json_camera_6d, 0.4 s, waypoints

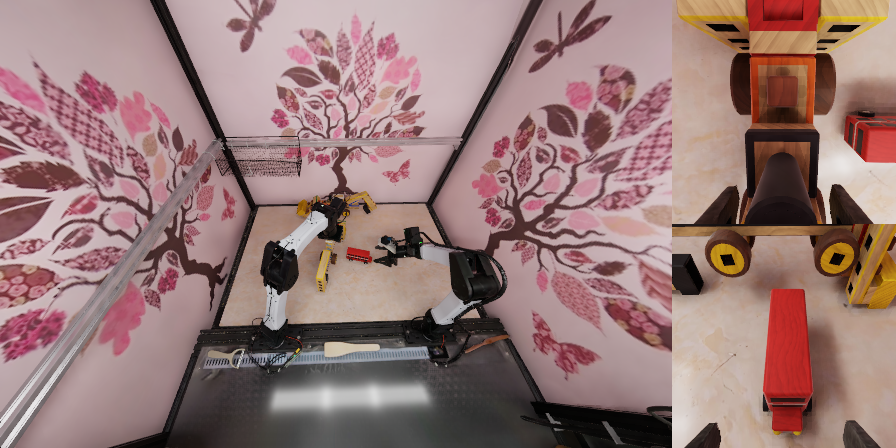R 198 145 904, -85 18 50, 21 -75 63, 68. L -22 66 887, 5 43 90, 98 17 -13, 50. Camera 871, 0 -64 -77
{"right": {"position": [0.198, 0.145, 0.904], "rotation": [-0.488, -0.640, -0.594, 0.211, -0.746, 0.631], "gripper": 0.068}, "left": {"position": [-0.022, 0.066, 0.887], "rotation": [0.207, -0.888, 0.411, 0.977, 0.166, -0.134], "gripper": 0.050}}

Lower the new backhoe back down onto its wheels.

{"right": {"position": [0.198, 0.146, 0.904], "rotation": [-0.490, -0.636, -0.597, 0.207, -0.750, 0.629], "gripper": 0.069}, "left": {"position": [-0.020, 0.062, 0.888], "rotation": [0.213, -0.894, 0.394, 0.975, 0.172, -0.138], "gripper": 0.000}}
